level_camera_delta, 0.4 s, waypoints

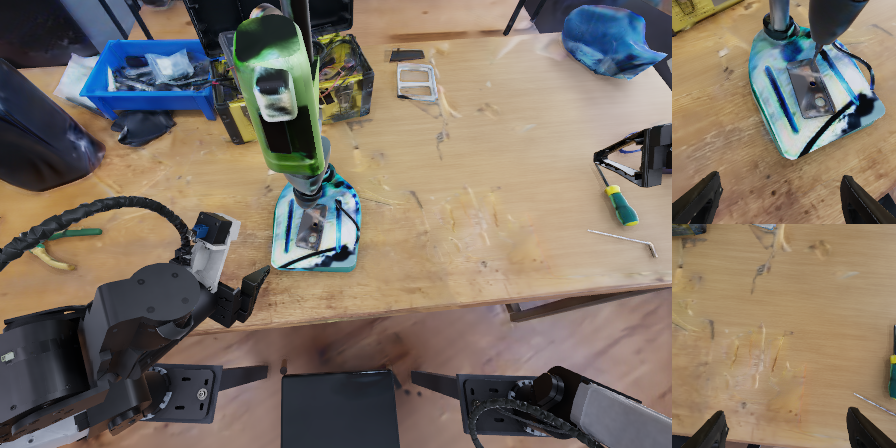R 375 293 238, -14 79 59, 98 1 22, 76. L -150 421 134, 34 63 70, 90 1 -44, 77. Camera 557, -1 90 43, 100 1 0

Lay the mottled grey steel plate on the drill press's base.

done
